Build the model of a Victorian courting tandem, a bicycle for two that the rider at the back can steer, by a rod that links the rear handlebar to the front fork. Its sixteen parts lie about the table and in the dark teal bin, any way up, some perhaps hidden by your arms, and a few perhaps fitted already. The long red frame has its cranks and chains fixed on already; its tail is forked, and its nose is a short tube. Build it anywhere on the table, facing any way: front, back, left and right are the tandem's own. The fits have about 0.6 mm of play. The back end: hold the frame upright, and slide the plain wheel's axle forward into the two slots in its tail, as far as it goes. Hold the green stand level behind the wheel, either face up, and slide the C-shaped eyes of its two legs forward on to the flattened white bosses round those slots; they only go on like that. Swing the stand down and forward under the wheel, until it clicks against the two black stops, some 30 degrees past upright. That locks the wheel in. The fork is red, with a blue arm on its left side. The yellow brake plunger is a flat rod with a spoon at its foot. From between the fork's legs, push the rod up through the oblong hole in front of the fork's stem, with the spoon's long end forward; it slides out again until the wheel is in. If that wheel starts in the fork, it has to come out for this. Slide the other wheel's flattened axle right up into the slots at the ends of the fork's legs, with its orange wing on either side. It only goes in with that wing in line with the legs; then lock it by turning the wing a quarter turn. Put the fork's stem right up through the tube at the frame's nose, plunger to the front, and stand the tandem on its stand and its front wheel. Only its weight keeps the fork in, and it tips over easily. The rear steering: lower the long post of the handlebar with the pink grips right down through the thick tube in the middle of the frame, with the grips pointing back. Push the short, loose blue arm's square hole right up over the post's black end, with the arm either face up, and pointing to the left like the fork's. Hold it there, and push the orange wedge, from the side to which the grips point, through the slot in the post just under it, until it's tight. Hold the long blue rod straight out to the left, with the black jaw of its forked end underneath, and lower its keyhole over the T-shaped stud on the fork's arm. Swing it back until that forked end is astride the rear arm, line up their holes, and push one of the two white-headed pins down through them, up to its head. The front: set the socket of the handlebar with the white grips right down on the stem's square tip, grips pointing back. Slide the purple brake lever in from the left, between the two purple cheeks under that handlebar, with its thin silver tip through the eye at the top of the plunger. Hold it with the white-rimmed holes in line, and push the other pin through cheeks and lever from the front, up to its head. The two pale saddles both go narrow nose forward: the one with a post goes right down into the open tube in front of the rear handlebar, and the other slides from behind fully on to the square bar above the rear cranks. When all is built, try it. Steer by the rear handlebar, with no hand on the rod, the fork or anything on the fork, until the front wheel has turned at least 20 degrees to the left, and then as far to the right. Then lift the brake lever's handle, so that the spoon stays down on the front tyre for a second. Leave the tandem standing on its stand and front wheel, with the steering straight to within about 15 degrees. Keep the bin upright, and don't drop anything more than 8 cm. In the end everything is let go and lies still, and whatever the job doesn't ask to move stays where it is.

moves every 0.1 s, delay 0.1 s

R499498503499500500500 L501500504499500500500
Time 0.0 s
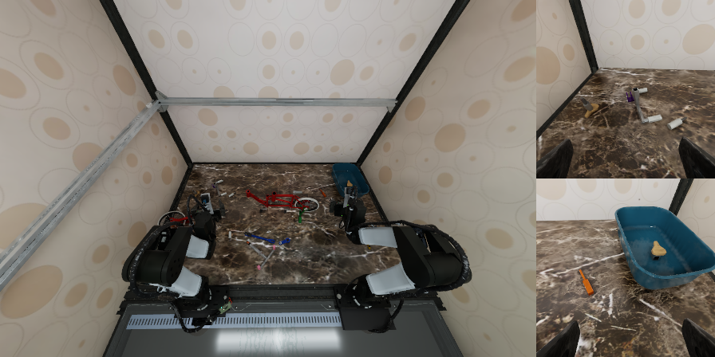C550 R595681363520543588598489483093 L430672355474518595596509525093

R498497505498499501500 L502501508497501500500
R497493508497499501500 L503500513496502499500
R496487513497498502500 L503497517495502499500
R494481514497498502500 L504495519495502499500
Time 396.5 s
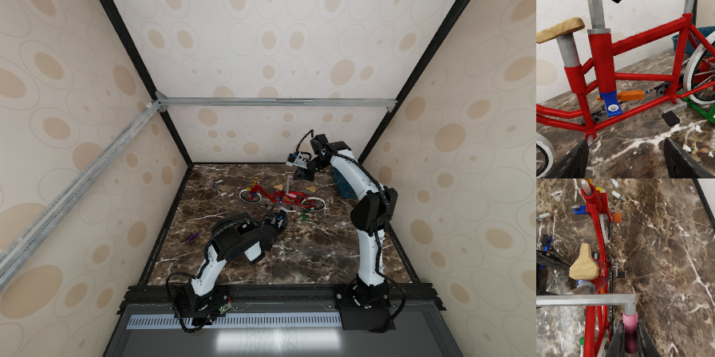C550 R530654376439579510516500599012 L516682350536507593589527463066

L500490500503500496500
R499500500500500500505 L500490500503500496500
R499500500500500500505 L500490500503500496500
L500490500503500496500
R503505501 L500490500503500496500
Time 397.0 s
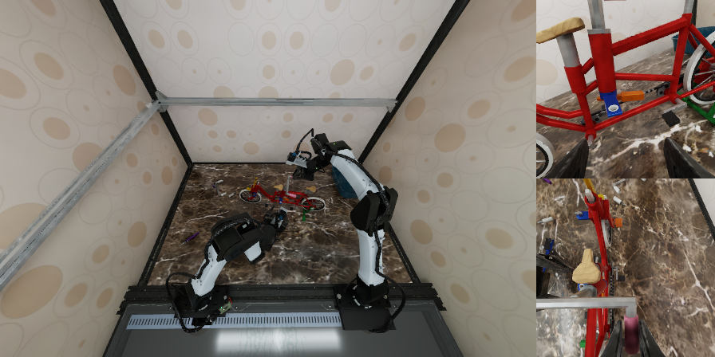C550 R529652376437577510515500599016 L516682350536507593589527463066

R504506500499501497500 L500490500503500496500
R504506500499501497500 L500490500503500496500
R503506500499501497500 L500490500503500496500
R503506500499501497500 L500490500503500496500
R503506500499501497519 L500490500503500496500
R503505500499501498519 L500490500503500496500
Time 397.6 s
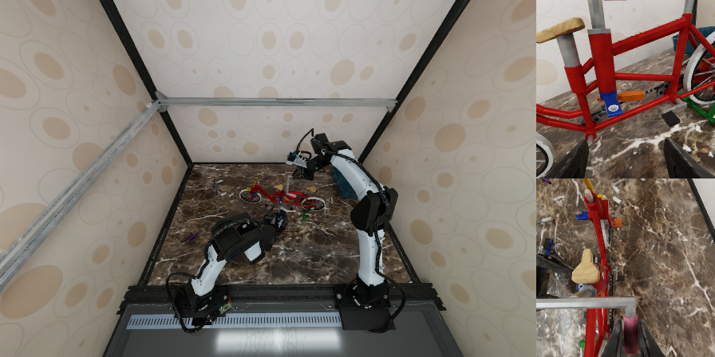C550 R529653376438578511516499599025 L516682350536507593589527463066

R502504500499500498510 L500490500503500496500
R501504499 L500490500503500496500
R501503499 L500490500503500496500
L500490500503500496500
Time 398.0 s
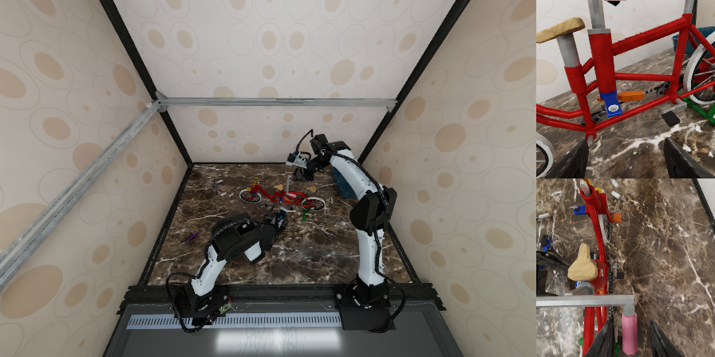C550 R530654376440579510516500599035 L516682350536507593589527463066

R502494499 L500490500503500496500
R503491499 L500491500503500496500
R506488499 L500490500503500496500
R508487499 L500490500503500496500
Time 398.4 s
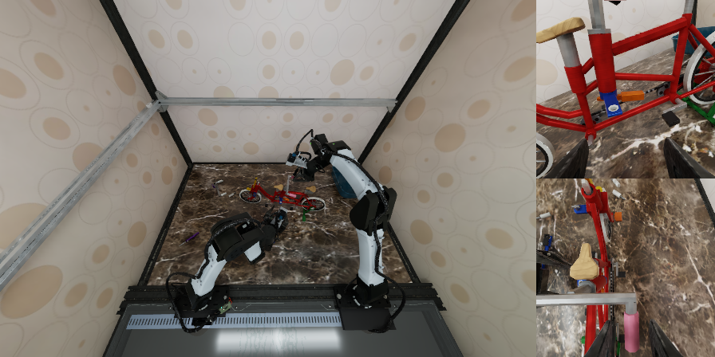C550 R530653376440579509516501599035 L516682350536507593589527463066

R510488498 L500490500503500496500
R511488498 L500490500503500496500
R510488497 L500490500503500496500
R510488497 L500490500503500496500
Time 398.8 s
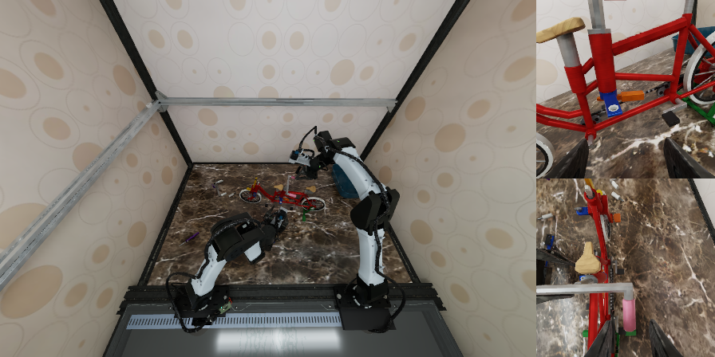C550 R533649376440579511517500599035 L516682350536507593589527463066

R507493497 L500490500503500496500
R504497498 L500490500503500496500
R501499498 L501490501503500496500
R499499499 L501490501503500496500
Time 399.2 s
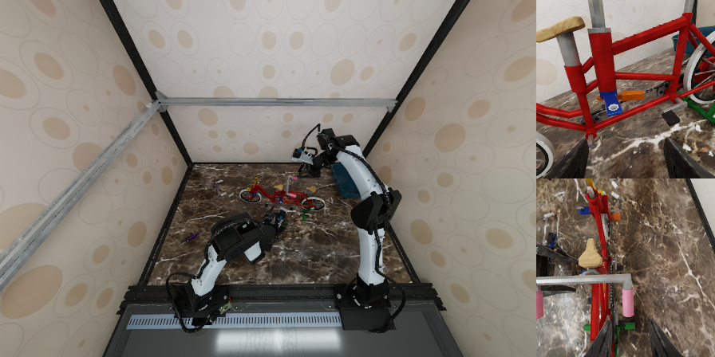C550 R535647375440580510517500599035 L516682350536507593589527463066

R499498499 L501490501503500496500
R499498499 L501490500503500496500
R499498499 L501490500503500496500
R499498499 L501490501503500496500
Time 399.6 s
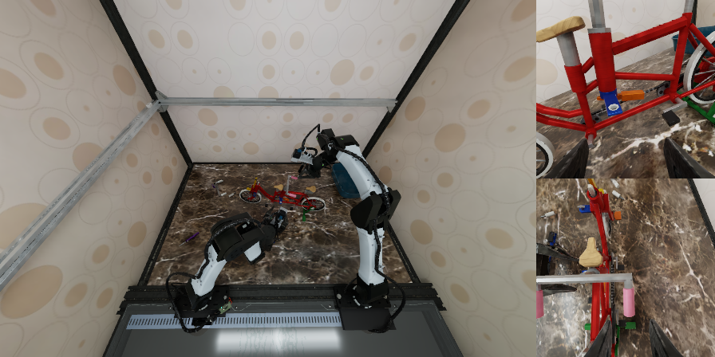C550 R535647375441580510516500599035 L516682350536507593589527463066

R499498499 L500490501503500496500
R499498499 L500490501503500496500
L501490500503500496500
L501490500503500496500
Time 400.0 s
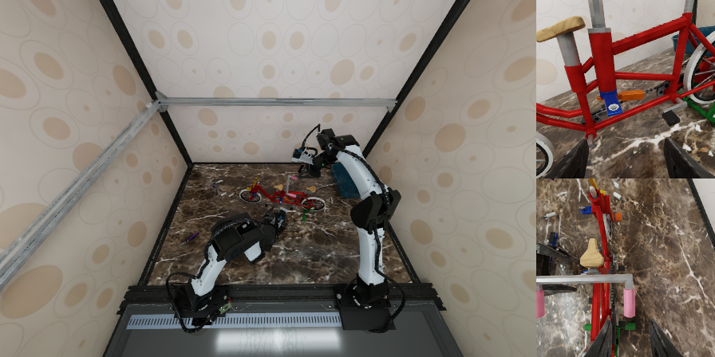C550 R535647375440579510515500599035 L516682350536507593589527463066

L501490500503500496500
L500490501503500496500
L498484493503500497500
L495479484503500497500
L484471479503498497500
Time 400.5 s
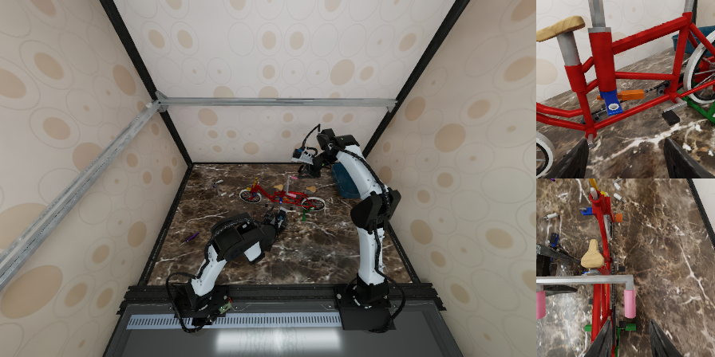C550 R535647375439579509515500599035 L515682348537509593589527463066

L477461478504497496500
L480466487504497496500
L475474499503494497500
L469483507501493499500
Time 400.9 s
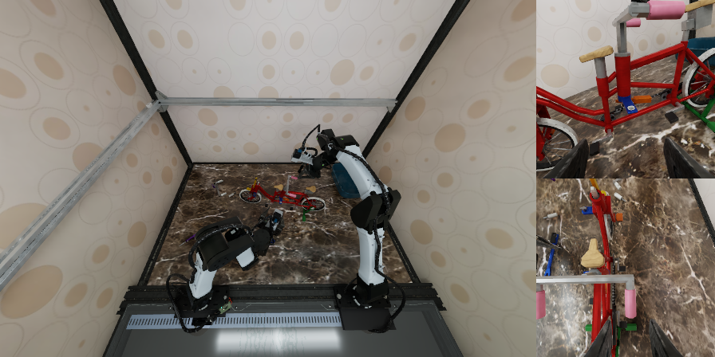C550 R535647375439579509515501599035 L509672343534504594591525466066

L460485512500491501500
R496498497500501499500 L455485515500490501500
R491497493499501498500 L457490515499491502500
R488496490499501497500 L459497514497492504500
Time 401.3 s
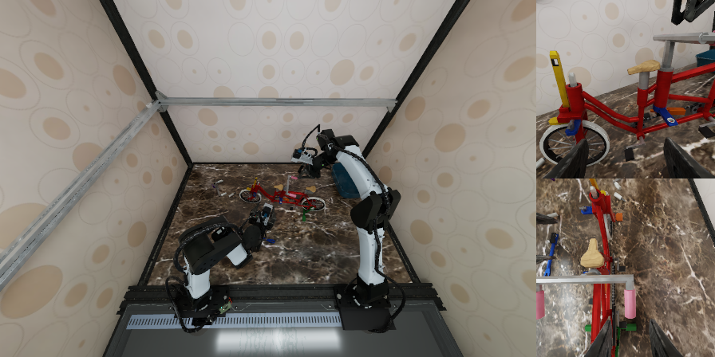C550 R535648375439579509516501599035 L495665348523499597595522478066

R489494491499501497500 L473503509496495505500
R486493487499501495500 L474505508495496505500
R485492484499502494500 L471509507494496506500
R483490481499503493500 L462509509493494507500
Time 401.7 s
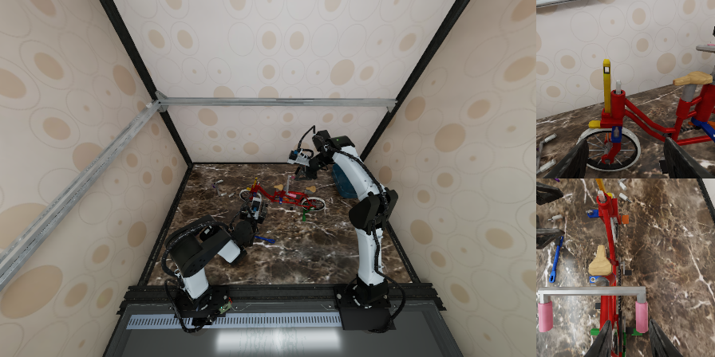C550 R531648372440580506514503599035 L486661352515496599597520486066

R487489484500503494500 L472511507492496507500
R486488481500504493500 L474513505491497507500
R485489478499504491500 L471519504489497508500
R481490473499504490500 L462523505488494509500
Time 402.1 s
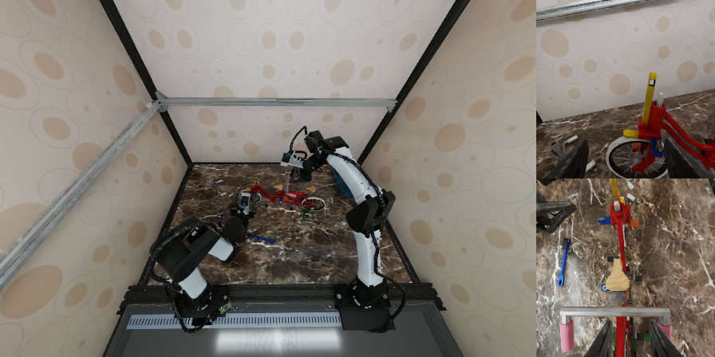C550 R524647367444583505514504599035 L474655355506491599598517496066

R485491477499504491500 L473527503487496509500
R485493478500505491500 L475529502485497509500
R484494478501506491500 L472528501485496509500
R481496475501506490500 L462527502485494509500
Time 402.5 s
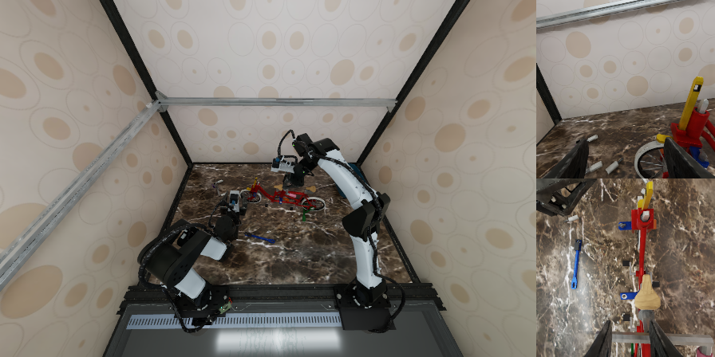C550 R516647359451587503515506599035 L461652356495488599599516506066

R485496479501505492500 L473531502484496508500
R484504481501505492500 L475536501482497508500
R484511482500506491500 L472538501481496508500
R481515481501506490500 L462537501481494507500
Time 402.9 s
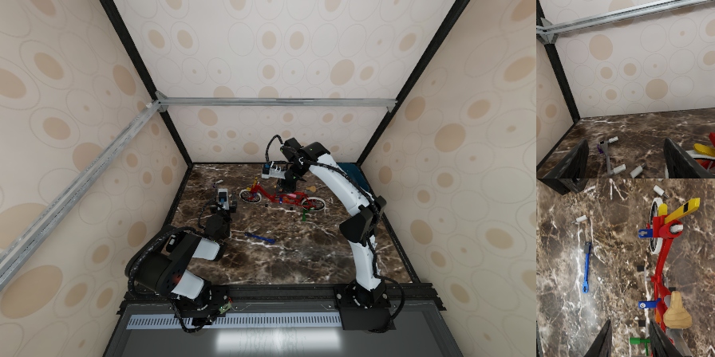C550 R509650351458591501517507598035 L449650356486487598597516516066

R484507487502505493500 L475537501482497507500
R483512488503505494500 L482540505481499506500
R483518490502506493500 L483543508481499505500
R482525488502506492500 L478543511481498505500
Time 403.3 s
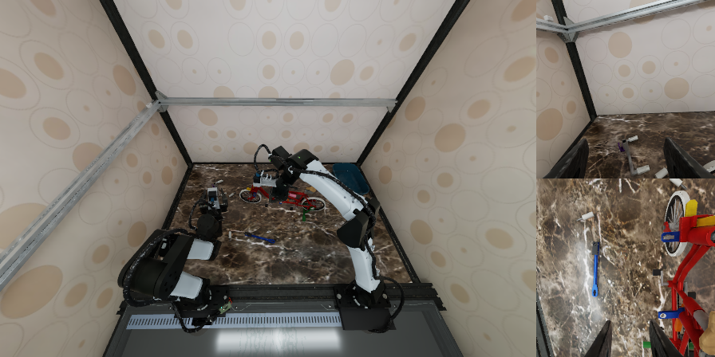C550 R503654344463593500517507598035 L439649356479486597596517523066

R478526485503505493500 L484546515482499504500
R477532484503504493500 L494543518484502503500
R480532487503504493500 L501539521486503503500
R481530489504505494500 L501533518488503502500
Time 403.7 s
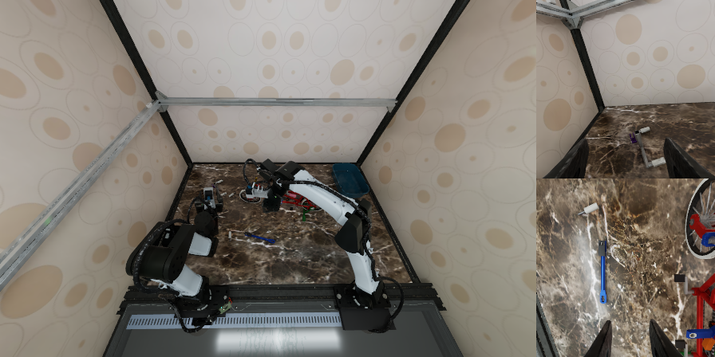C550 R497663337470595498519508598035 L433656359475493597595520526066

R481533488504505494500 L501527516491503502500
R483537486503505493500 L500522514493503502500
R484538484503505493500 L501516510494503501500
R485539485504505493500 L502508506496502501500
